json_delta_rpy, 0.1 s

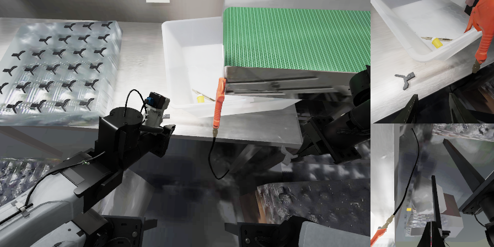R 196 -267 123, -12 27 -96, -96 -27 5, 3. L 270 76 108, 71 -41 -57, -46 -88 6, 42. Camera 49 2 559, 45 4 -89, 5 -100 -2

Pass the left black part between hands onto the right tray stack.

{"right": {"position": {"x": -9.0, "y": -27.3, "z": -10.9}, "rotation": {"roll": -0.3, "pitch": -0.6, "yaw": 0.0}, "grip": 0.00}, "left": {"position": {"x": 6.9, "y": 9.1, "z": -2.8}, "rotation": {"roll": -0.4, "pitch": -1.0, "yaw": -0.9}, "grip": 0.46}}
